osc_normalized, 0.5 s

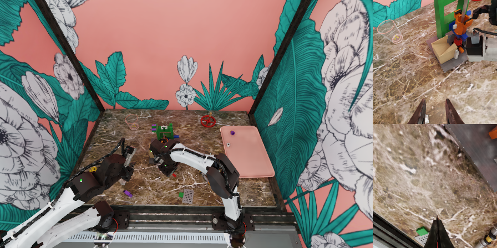R 219 16 84, 2 6 -100, 77 -63 -2, 3. L 211 193 197, 72 -19 -66, -38 -91 -15, 27. Camera -122 -60 910, 63 -1 -78, 1 -100 2

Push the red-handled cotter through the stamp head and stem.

[-0.014, -0.045, 0.077, 0.046, 0.010, -0.248, 1.00, -0.141, -0.305, -0.061, 0.077, -0.166, -0.091, 0.39]
